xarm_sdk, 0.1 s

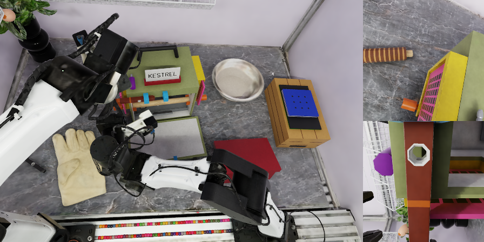R 334 151 195, 99 11 -1, -1 1 -100, 12. L 373 155 252, 66 15 -73, 39 -90 17, 38. Camera 12 22 734, 44 -10 -89, -5 -99 9
right.set_servo_cartesian([333.8, 150.6, 194.6, -90.7, 0.4, -83.5])
right.set_gripper_position(111)
left.set_servo_cartesian([373.3, 155.0, 252.2, 167.0, -41.4, 32.3])
left.set_gripper_position(354)

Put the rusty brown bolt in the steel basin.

right.set_servo_cartesian([329.6, 170.2, 192.5, -90.3, -0.4, -82.6])
right.set_gripper_position(78)
left.set_servo_cartesian([373.5, 154.8, 252.3, 166.9, -41.4, 32.4])
left.set_gripper_position(352)
